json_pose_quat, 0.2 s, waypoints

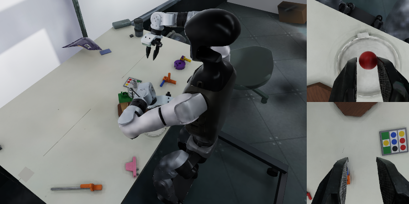R 319 -151 212, -1 42 -91, 100 2 0, 27. L 149 39 76, -32 -12 -94, -43 90 3, 19. Camera -109 506 825, 34 -54 -77, -84 -53 0
{"right": {"position": [0.319, -0.151, 0.212], "rotation": [0.156, -0.682, -0.698, -0.149], "gripper": 0.027}, "left": {"position": [0.149, 0.039, 0.076], "rotation": [0.172, 0.219, -0.960, 0.024], "gripper": 0.019}}

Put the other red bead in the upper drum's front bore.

{"right": {"position": [0.319, -0.152, 0.212], "rotation": [0.157, -0.682, -0.699, -0.150]}, "left": {"position": [0.186, 0.025, 0.170], "rotation": [0.182, 0.110, -0.977, -0.021], "gripper": 0.008}}
